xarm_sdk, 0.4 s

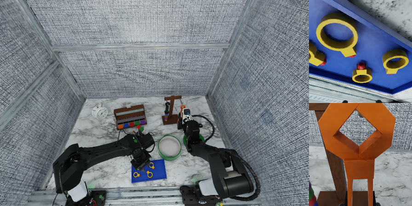R 416 -251 160, 97 11 -21, 11 -99 0, 29. L 129 -10 66, -28 -24 -93, 63 -78 1, 27. Camera -61 -66 846, 66 -1 -76, -3 -100 -1
right.set_servo_cartesian([415.6, -250.9, 159.7, 179.7, -77.8, 6.6])
right.set_gripper_position(264)
left.set_servo_cartesian([128.8, -10.5, 66.5, 179.2, 21.5, 38.5])
left.set_gripper_position(248)

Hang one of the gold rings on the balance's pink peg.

right.set_servo_cartesian([420.1, -252.3, 164.3, 177.9, -79.0, 8.3])
right.set_gripper_position(244)
left.set_servo_cartesian([127.9, -9.3, 64.7, 179.8, 21.5, 38.8])
left.set_gripper_position(243)
